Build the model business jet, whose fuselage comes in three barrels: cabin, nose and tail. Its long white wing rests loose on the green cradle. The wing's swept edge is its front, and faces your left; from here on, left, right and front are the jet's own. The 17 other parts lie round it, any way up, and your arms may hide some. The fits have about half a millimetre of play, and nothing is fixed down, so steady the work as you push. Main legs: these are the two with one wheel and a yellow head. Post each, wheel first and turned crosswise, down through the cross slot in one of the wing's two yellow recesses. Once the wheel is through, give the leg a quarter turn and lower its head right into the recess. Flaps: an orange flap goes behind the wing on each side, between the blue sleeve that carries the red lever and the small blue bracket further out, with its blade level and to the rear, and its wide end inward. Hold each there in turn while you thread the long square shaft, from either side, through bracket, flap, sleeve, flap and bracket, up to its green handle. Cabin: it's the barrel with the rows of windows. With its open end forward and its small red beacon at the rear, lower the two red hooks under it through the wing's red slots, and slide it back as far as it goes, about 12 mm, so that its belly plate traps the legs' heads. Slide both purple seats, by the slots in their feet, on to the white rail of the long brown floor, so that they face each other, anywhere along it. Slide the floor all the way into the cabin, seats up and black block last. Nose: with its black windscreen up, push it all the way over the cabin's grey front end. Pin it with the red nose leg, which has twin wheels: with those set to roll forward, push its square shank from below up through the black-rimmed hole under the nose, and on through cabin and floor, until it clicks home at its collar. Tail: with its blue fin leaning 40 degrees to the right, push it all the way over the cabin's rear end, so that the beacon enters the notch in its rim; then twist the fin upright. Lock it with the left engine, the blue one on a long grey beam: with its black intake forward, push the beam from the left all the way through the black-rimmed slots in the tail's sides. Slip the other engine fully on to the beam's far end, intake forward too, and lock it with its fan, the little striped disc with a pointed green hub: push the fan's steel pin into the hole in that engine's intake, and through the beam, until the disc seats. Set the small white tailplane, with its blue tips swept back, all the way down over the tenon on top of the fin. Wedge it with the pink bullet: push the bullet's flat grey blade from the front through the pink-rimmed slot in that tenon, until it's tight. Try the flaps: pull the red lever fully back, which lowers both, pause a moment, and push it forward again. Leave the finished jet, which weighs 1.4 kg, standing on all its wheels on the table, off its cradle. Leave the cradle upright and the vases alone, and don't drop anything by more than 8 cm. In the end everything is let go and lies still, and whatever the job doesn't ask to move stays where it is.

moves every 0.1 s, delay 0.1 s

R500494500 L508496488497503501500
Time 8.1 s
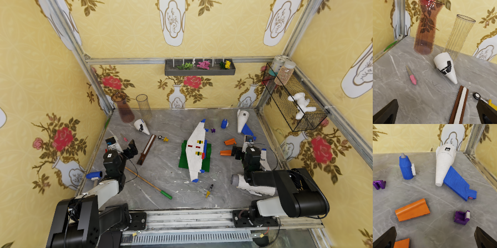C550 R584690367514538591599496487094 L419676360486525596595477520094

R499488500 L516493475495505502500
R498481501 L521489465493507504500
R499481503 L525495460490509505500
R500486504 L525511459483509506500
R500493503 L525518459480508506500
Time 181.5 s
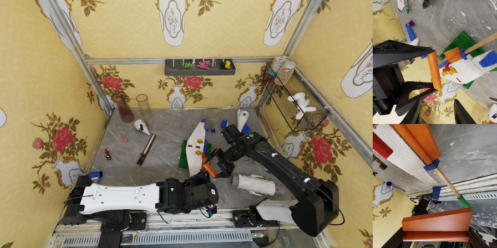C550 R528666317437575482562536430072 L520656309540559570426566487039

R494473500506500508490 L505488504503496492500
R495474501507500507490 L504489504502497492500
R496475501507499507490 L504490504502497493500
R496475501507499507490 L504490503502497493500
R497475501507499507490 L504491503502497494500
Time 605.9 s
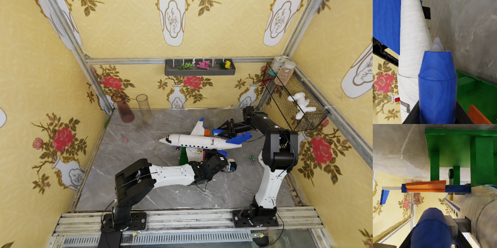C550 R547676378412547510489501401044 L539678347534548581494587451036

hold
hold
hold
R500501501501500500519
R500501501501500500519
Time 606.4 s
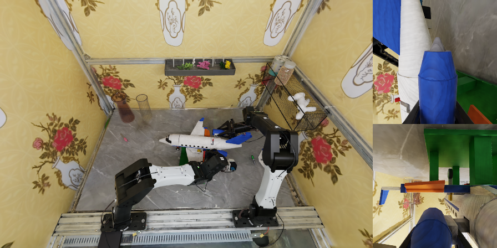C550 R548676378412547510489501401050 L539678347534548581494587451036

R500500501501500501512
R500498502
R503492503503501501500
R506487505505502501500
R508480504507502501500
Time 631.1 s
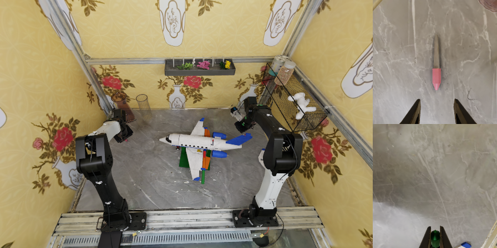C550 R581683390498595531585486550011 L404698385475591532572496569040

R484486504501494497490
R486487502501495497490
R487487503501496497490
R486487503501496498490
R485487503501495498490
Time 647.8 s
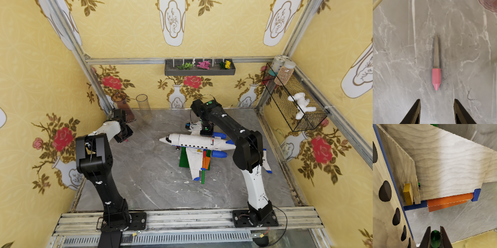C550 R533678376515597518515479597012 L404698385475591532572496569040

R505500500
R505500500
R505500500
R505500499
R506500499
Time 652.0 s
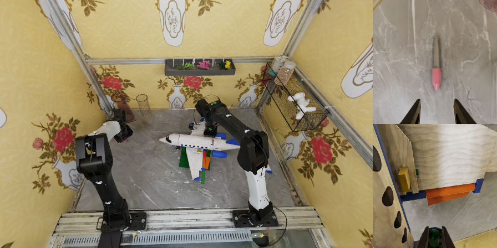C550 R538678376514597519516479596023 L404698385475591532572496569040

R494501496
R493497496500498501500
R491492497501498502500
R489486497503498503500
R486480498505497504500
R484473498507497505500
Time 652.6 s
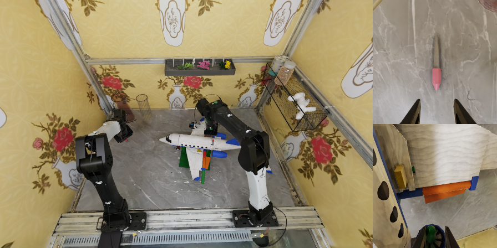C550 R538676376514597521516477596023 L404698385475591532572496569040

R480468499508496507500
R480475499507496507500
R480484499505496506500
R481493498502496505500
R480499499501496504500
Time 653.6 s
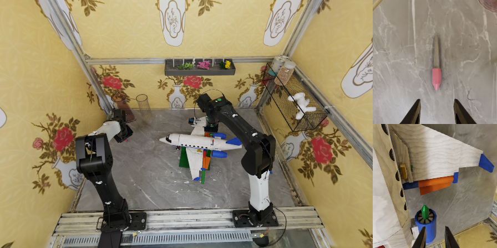C550 R535666376509595530514469594023 L404698385475591532572496569040

R496506501
R498505502
R499506502
R500505502
R500503501
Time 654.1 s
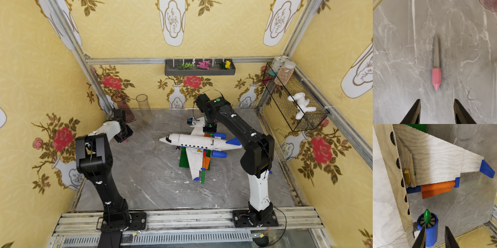C550 R534667376509596528514471595023 L404698385475591532572496569040

hold
hold
hold
R497505501499499500486
R494510501498498499486
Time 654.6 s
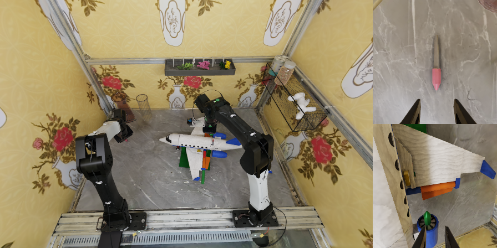C550 R534667376508596528515471594016 L404698385475591532572496569040

R491514501497498498493
R489516501497497498500
R491510500498498499500
R494507500498498499500
R496506500
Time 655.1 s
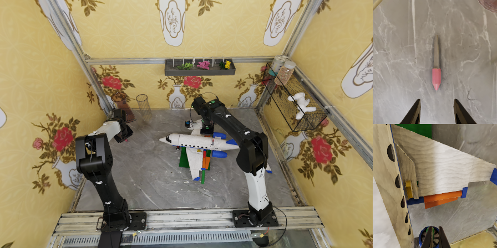C550 R531673376510596525512474596008 L404698385475591532572496569040

R497505500
R497507499498499499500
R498510498497499498500
R498511497497499498500
R498510498497499498500
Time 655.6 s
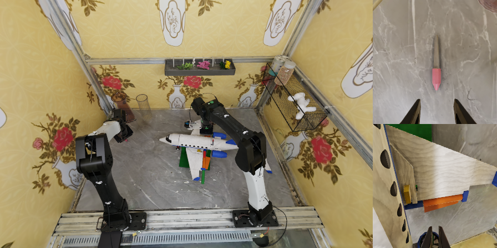C550 R531676377511597523512475596008 L404698385475591532572496569040

R498508498497499498500
R499509498497499498500
R499507497
R500503496
R500501496
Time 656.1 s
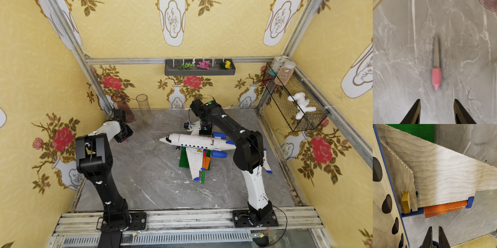C550 R530678378512597522512477597008 L404698385475591532572496569040

R500500496
R500501496
R500501496
R500501497
R501500497
R501500498
hold
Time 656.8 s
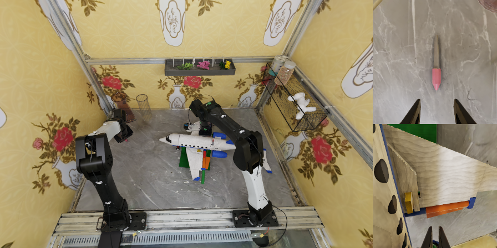C550 R530678377512597521511477597008 L404698385475591532572496569039

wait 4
R502500501
R505501501
R507501500501501500500
R508501500
R508500500
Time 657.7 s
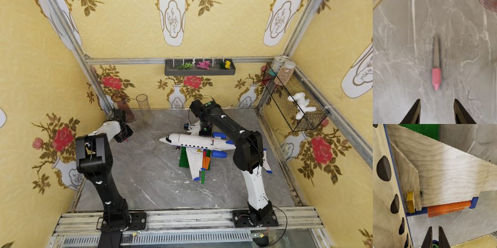C550 R531680376513597520511479597008 L404698385475591532572496569039

R507496501
R508494501
R509493501
R510491501503501502500
R510489502503501502500
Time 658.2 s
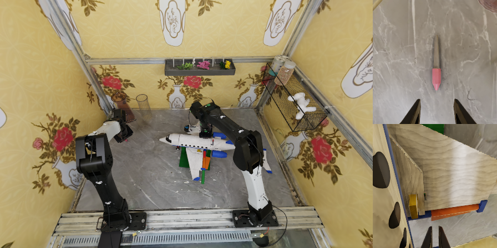C550 R532682375514597518510480597008 L404698385475591532572496569039

R509488501503501502500
R510488501503501502500
R509487501503501502500
R509487500503501501500
R509487500503501501500
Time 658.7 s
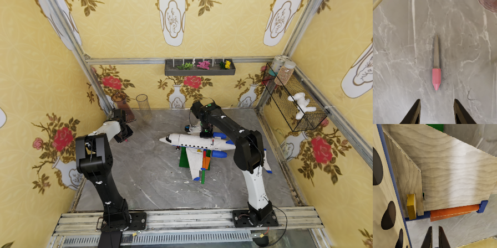C550 R532682376513597518511480597008 L404698385475591532572496569039

R509487500503501501500
R508489500503501501500
R507493500
R502498500
R502502500
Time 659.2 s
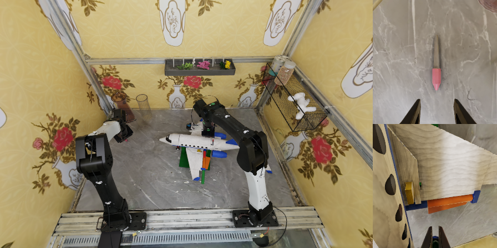C550 R533678376510597521512478597008 L404698385475591532572496569039

R502501500
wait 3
R495498501501499500500
R489496501502498501500
R487486502505498502500
R488477503507498504500
R490466504509499506500
R492456504511499508500
R499450490511502509500
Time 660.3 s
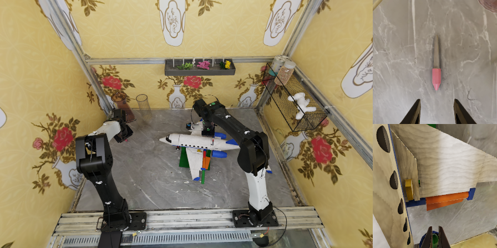C550 R533673376510596526512473596008 L404698385475591532572496569039

R505450475509505510500
R513453459506508509500
R516459451503510509500
R516470454501511508500
R515479459500512508500
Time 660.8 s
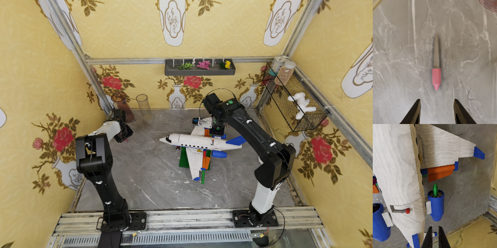C550 R542653362504593535522464591008 L404698385475591532572496569039

R515485464499512507500
R507492477499509506500
R511494479499510507540
R516496478500513508540
R521496472500515509540
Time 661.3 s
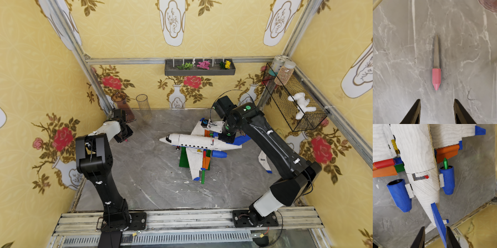C550 R549649350505593535534465587047 L404698385475591532572496569039

R514494481501512509527
R506495489501509508518
R501501495500507507505
R501506495499507506500
R503504494500507507500
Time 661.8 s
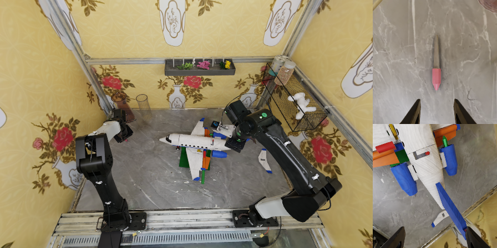C550 R557647344505593536546465582073 L404698385475591532572496569039

R503500494501507508500
R503498495502507508500
R502499496501506508500
R501500496501506508500
R498501499501504507500
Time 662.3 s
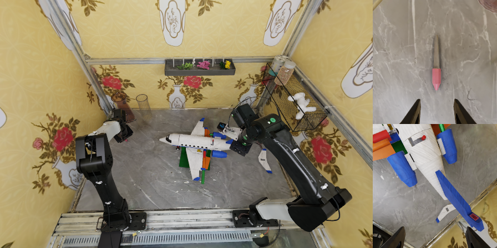C550 R563646340506592538553465577073 L404698385475591532572496569039

R497502499501504507500
R496502501500504507500
R497502501500504507500
R497501502501504508500
R497502500501504508500
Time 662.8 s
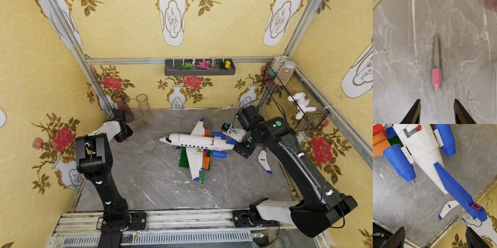C550 R566647338506592538558466574073 L404698385475591532572496569039

R497501501502504508500
R494500503502503507500
R491500506501501507500
R489500507501501506500
R489500508501500506500
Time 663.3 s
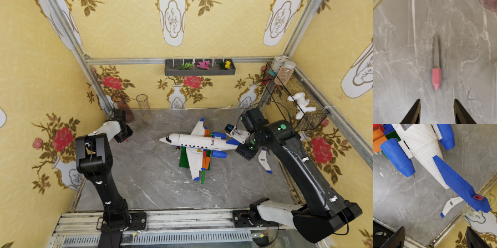C550 R568647336506592538561466572073 L404698385475591532572496569039

R489500508501500506500
R489500508501500506500
R490500507501500505500
R493501506500500503500
R496501504
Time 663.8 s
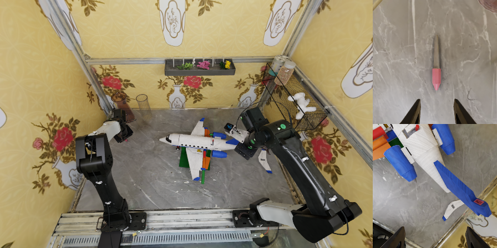C550 R565647337502592538562469572073 L404698385475591532572496569039

R498500502
hold
R500498500
R500498500
R501498500
R501498500
R501498500
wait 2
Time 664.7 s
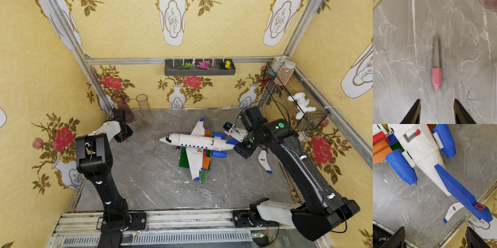C550 R565647338501592538562469572073 L404698385475591532572496569039

hold
R505501497500502501500
R508502495501504501500
R511502492501505502500
R513503490501506503500
R515506489501507503500
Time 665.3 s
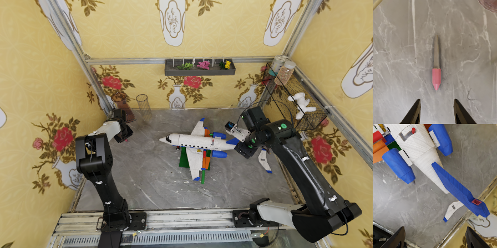C550 R568646337502592540566469569073 L404698385475591532572496569039

R515508490500507504500
R514509490500507504500
R513509492501507505500
R512509492501507505500
R513509492502507505500
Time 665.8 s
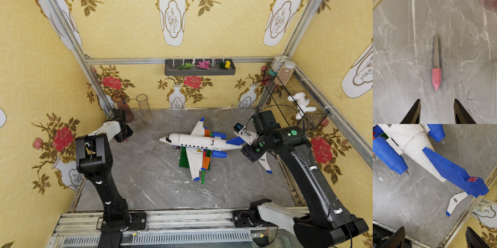C550 R574648334503592540574471561073 L404698385475591532572496569039

R515510492502508505500
R517512492502508506500
R519513493502509506500
R518514494502508506500
R522518495503510507500
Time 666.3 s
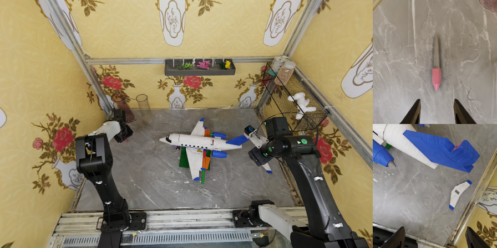C550 R583652331504591541584475547073 L404698385475591532572496569039

R527523495504512508500
R523521496504510507500
R522522500505509507500
R522524504506508508500
R522524505505508507500
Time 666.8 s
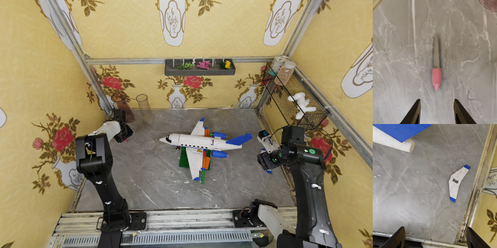C550 R596660328505591542595482527073 L404698385475591532572496569039

R522527508506508507500
R521528512507508506500
R523532513506509507500
R522534517506509506500
R520534522506508506500
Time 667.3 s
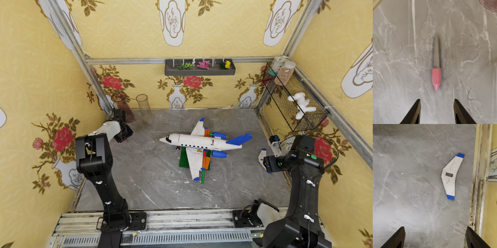C550 R606672329505590543599490510073 L404698385475591532572496569039

R520536524507508505500
R514525519506506504500
R512525521506506503500
R510526525507506502500
R510533526506506503500
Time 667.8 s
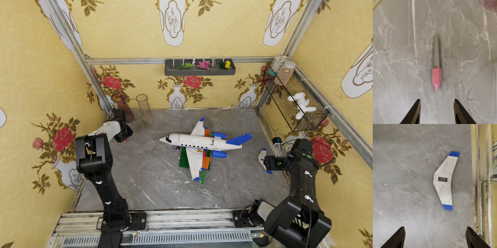C550 R612683336505589546600494500073 L404698385475591532572496569039

R507528521504505503500
R506522520505504502500
R505517519505504501500
R504519516504503502500
R502519513503503502500
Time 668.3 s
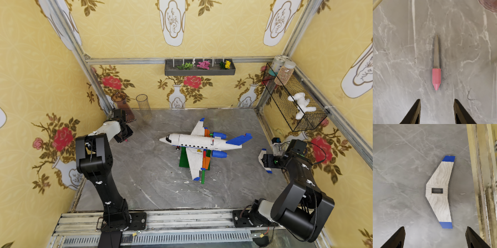C550 R616692343505588547600498493073 L404698385475591532572496569039

R501516510503502501500
R499514508503502501500
R499512507
R499513506
R498513505501501502500
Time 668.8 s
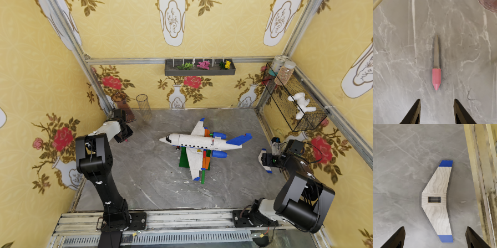C550 R618696346506587549599498490073 L404698385475591532572496569039

R498514504
R496512502
R495510501
R494507499
R494507499
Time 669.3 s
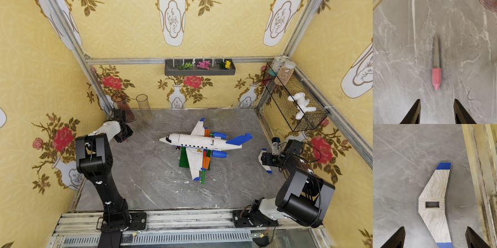C550 R618698348507587550599499488073 L404698385475591532572496569039

R494507498
R494508498
R494506498
R496504500
R498501501
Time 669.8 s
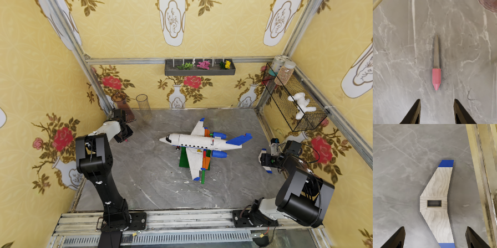C550 R617700347506587549599500489073 L404698385475591532572496569039

hold
hold
hold
hold
R501511505500500500493
R501519510500500500493
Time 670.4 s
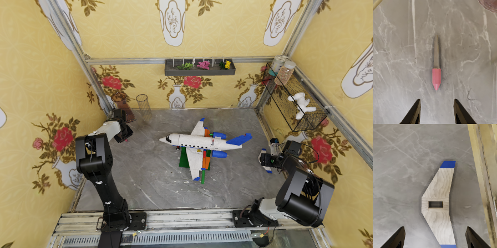C550 R617700348505587550599500489071 L404698385475591532572496569039

R501519510500500500495
R503515511
R506509513502501498500
R506509513502501497500
R505507509
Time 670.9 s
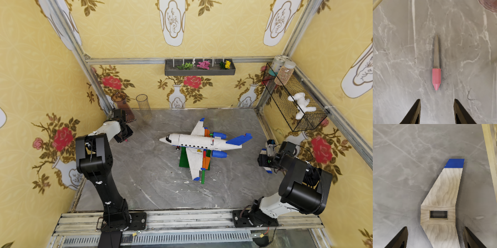C550 R616708351503588548599502490066 L404698385475591532572496569039

R505505508501501497500
R506505507501502497500
R505506506
R506507505
R506506504
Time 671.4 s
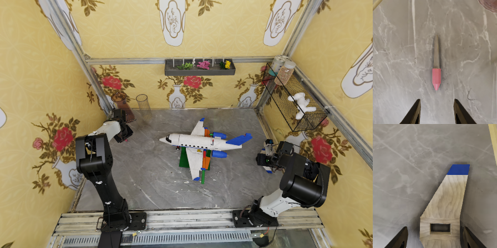C550 R616711353503587550599502490066 L404698385475591532572496569039

R506507504
R505505503
R505503501
R504503499
R503503498
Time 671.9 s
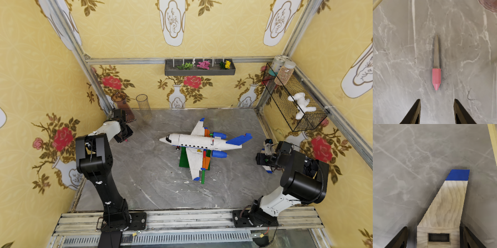C550 R617712355504586551599501490066 L404698385475591532572496569039

R503503498
R503503497
R503503497
R502503497
R501502497
